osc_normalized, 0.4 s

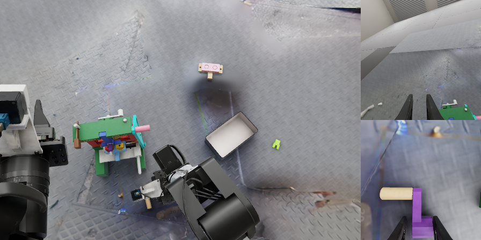R 260 -12 15, 2 45 -89, 100 2 3, 36. L 380 115 525, 98 -2 -20, -9 -94 -32, 20. Camera 165 -64 875, 34 -10 -93, -29 -96 0

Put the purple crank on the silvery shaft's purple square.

[0.000, -0.003, -0.001, 0.004, 0.000, 0.003, 0.23, 0.000, 0.000, 0.000, 0.000, 0.000, 0.000, 0.56]
